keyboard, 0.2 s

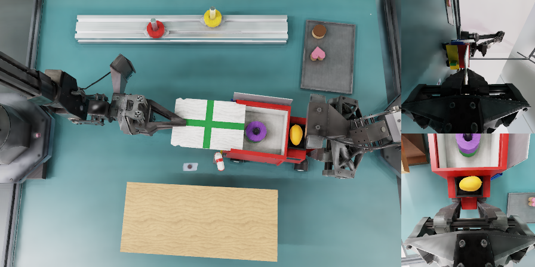R 202 747 150, -40 91 6, 14 0 99, 40. L -68 688 186, 99 4 -10, 4 -100 -1, 2. Camera 796, -4 97 23, 100 4 0

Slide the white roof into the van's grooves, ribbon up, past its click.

R> x16 L> d5 r1 s1 x2
